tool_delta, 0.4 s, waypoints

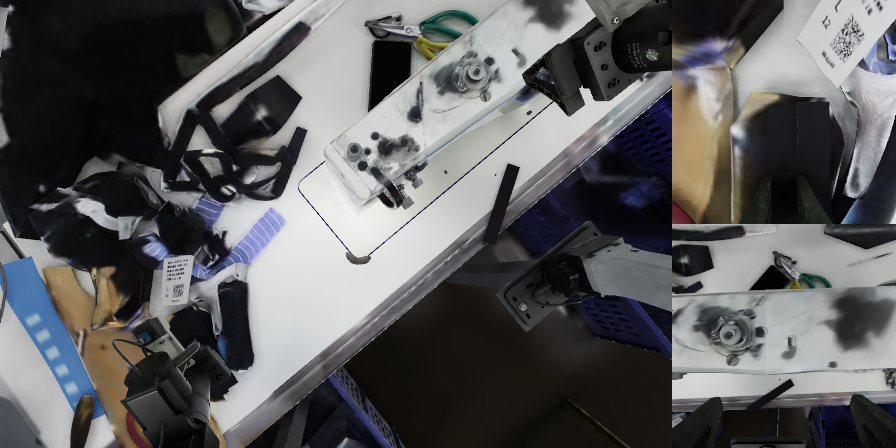R 253 461 242, -27 90 35, 79 0 61, 92. L -238 737 -124, -26 87 41, 84 -1 54, 19. Camera 773, 0 99 11, 100 0 0

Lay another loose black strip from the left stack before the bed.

R500500500 L526502467498516499494
